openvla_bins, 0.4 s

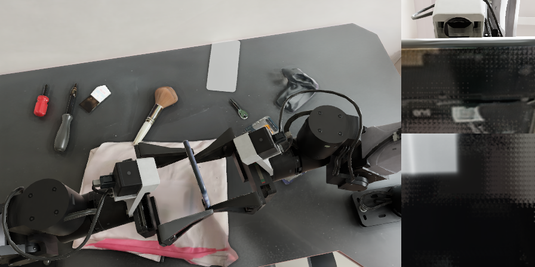R 7 75 485, -95 27 -14, -30 -86 41, 76. L -9 70 459, 96 -27 10, 29 87 -41, 91. Camera 667, 0 -42 -91

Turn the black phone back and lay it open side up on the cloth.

128 128 128 128 128 128 172 127 128 128 128 128 128 255
